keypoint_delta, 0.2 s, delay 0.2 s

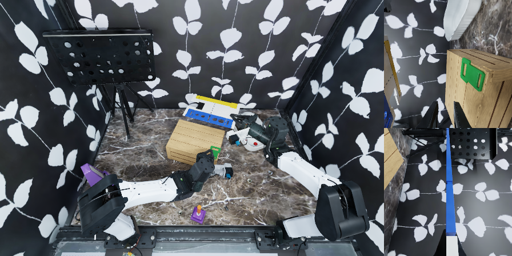R 180 571 526, -71 2 70, -1 -100 2, 4. L 82 681 407, 37 33 87, -4 94 -34, 19. Camera 871, 1 78 63, 100 -1 0

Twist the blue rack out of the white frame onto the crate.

R500500500500496500500505500 L422444538582462466552438478
